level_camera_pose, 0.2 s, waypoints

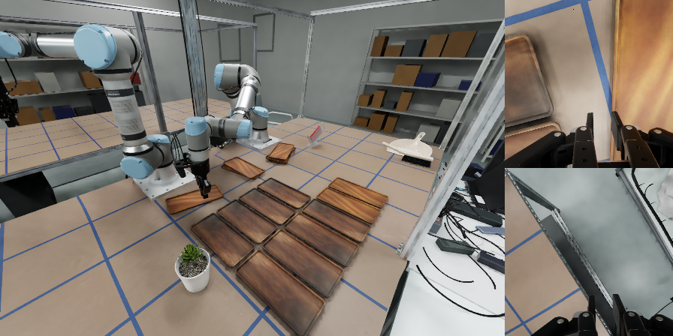R -967 243 790, -1 100 -1, -27 1 96, 22. L -206 524 688, 0 100 0, -53 0 85, 22. Camera 592, 0 50 87, 100 0 0
R258561448499600499473501596022 L448631422500600500447500585022

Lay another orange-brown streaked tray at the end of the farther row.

L432630429500600500461500592022
